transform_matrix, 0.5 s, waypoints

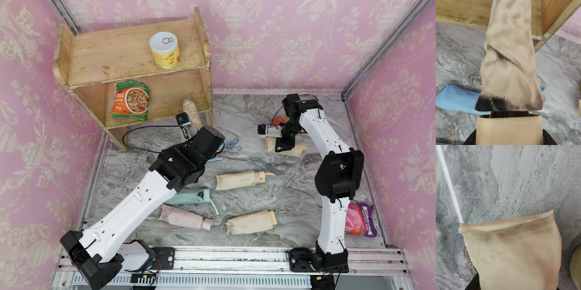R 430 -196 57, -9 18 -98, 98 -17 -13, 45. L 338 118 261, 70 3 -72, 27 -93 23, 52. Camera 29 52 894, 43 0 -90, 1 -100 0
right matrix: 0.194 0.977 -0.093 0.430 0.968 -0.175 0.180 -0.196 0.159 -0.125 -0.979 0.057; gripper: 0.045
left matrix: 0.664 0.274 0.696 0.338 0.356 -0.934 0.028 0.118 0.657 0.230 -0.718 0.261; gripper: 0.052

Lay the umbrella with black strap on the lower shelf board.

right matrix: 0.183 0.981 -0.059 0.438 0.969 -0.170 0.179 -0.195 0.166 -0.090 -0.982 0.020; gripper: 0.026
left matrix: 0.674 0.153 0.722 0.474 0.308 -0.948 -0.086 0.130 0.671 0.280 -0.686 0.251; gripper: 0.036
